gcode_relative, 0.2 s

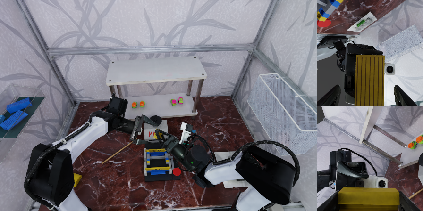R 289 -9 235, 75 65 16, 43 -28 -86, 76. L 286 24 240, -16 -93 -34, 82 -31 48, 75. Camera -116 22 828, 70 -4 -72, -6 -100 0

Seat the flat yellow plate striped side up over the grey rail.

T1 G91 G1 X0.0 Y0.0 Z0.0 A0.0 B0.0 C0.0 S65.6
T2 G91 G1 X-2.2 Y-5.5 Z-3.9 A0.2 B0.4 C-0.2 S75.5
